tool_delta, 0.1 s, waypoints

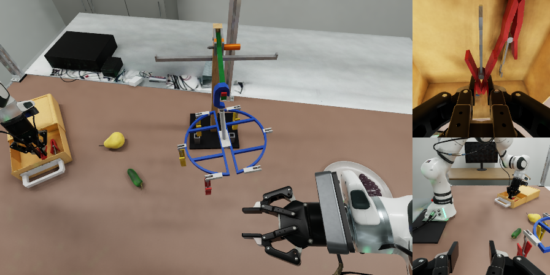R 83 470 115, -92 39 10, 11 0 99, 46. L -674 785 465, 23 91 -34, 87 -3 50, 18. Camera 839, 0 82 57, 100 0 0

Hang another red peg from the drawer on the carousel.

R498511512499502501499 L464495463504499499483
